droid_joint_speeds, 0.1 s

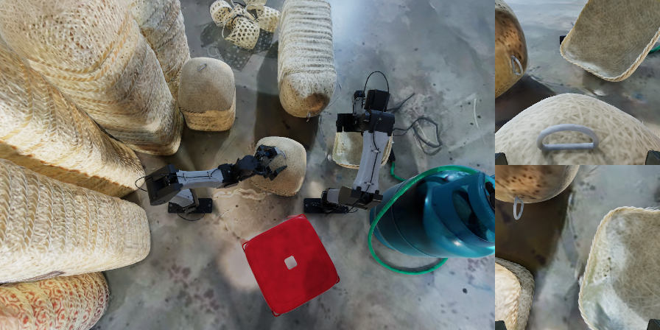R joints -12 77 97 -85 -6 -11, 270 -348 299, 44 2 -90, 0 -100 -2, 92. L joints -71 77 38 25 -8 -1, 163 -80 203, 45 -85 -25, -89 -46 -1, 91. Camera -218 49 1237, 32 0 -95, 0 -100 0

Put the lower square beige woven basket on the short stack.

[0.00, 0.00, 0.00, 0.00, 0.00, 0.00, 0.00, 0.02, 0.16, 0.06, 0.10, 0.02, 0.00, 0.00]
